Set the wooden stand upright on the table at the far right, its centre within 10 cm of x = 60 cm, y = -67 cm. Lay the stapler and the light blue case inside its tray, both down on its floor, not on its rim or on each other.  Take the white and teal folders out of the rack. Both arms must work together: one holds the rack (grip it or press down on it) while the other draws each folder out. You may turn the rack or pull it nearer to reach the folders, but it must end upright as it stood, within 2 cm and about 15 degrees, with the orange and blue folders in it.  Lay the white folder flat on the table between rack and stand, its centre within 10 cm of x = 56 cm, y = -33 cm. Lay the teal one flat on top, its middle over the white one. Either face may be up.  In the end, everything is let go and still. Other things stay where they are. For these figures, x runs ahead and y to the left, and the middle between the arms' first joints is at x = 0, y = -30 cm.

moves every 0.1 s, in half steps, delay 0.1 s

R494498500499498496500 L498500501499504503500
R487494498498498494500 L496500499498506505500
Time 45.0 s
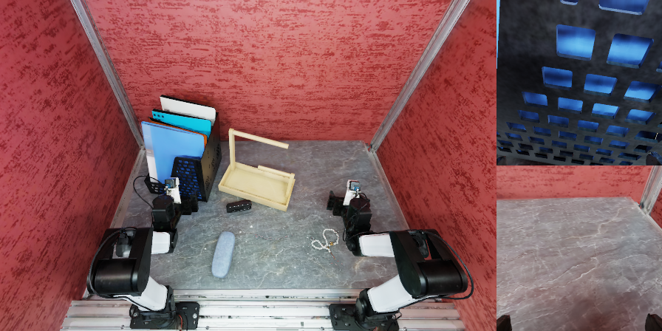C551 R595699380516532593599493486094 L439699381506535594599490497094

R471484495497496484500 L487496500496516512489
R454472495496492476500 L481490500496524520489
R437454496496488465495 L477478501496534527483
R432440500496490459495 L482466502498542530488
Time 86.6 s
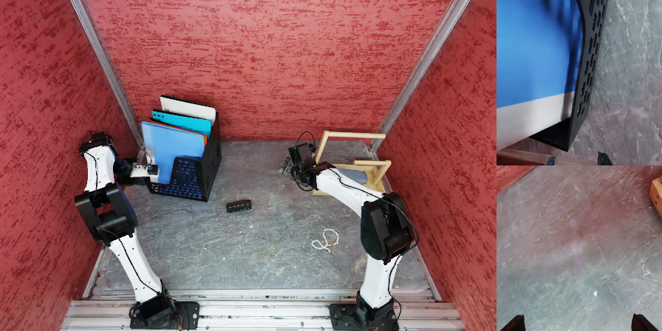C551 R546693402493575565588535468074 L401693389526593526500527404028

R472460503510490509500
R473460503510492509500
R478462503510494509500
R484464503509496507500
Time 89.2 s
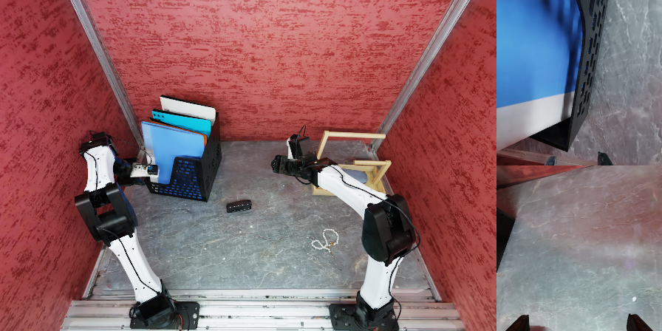C551 R532685402466570563593533513067 L401693389526593526500527404028

R473534490499440485500
R475534488499438485500
R476536485500438487500
R476540481500436487495
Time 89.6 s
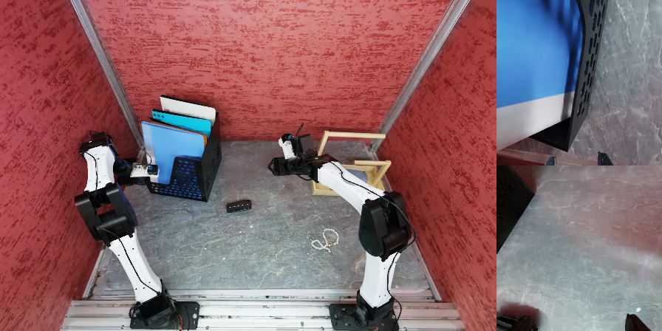C551 R528685402455571554588527539066 L401693389526593526500527404028

R477544476501436489495
R474546473501436489500
R473548471501438491500
R470550468500438494500
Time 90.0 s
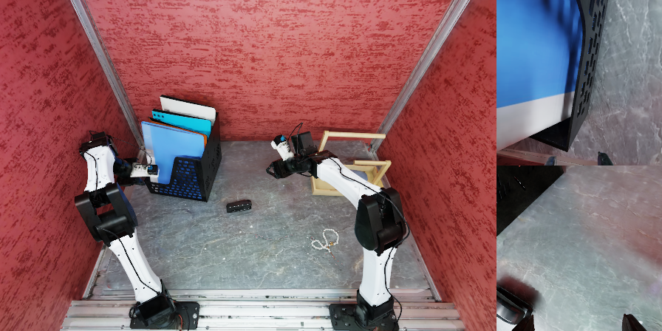C551 R525688400444572540573520566061 L401693389526593526500527404028

R469552464500438494500
R465554461500436494500
R463554455500436494500
R457556449502436495500
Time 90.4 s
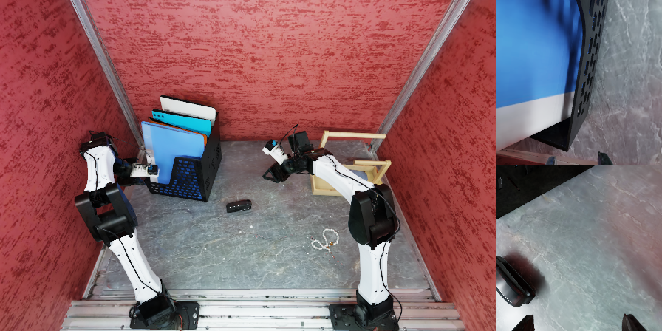C551 R520692397437573526552515584061 L401693389526593526500527404028

R455560442501438496500
R444564435502436495500
R435564429502436495500
R439564428501440496500
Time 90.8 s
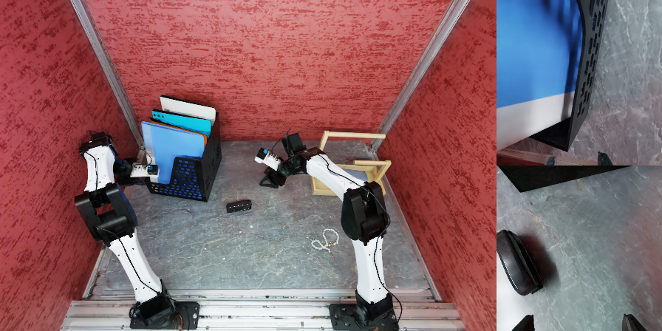C551 R513697392434574512527508596061 L401693389526593526500527404028

R447560432501446496500
R458554440499454496500
R467550448497462497500
R474546454495468498500
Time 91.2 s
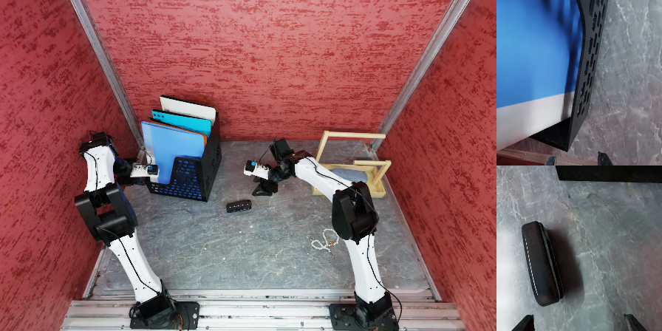C551 R506702385435576501505503600061 L401693389526593526500527404028

R477544457492474496500
R480540460490478497500
R483540462490480497500
R486538465489484498500
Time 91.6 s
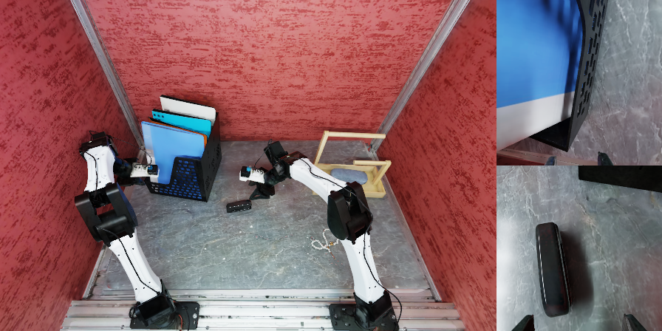C551 R503704382436577497495500600061 L401693389526593526500527404028

R486538467489484498500
R486538467489484498500
R488538466489486498500
R491536467487488498500
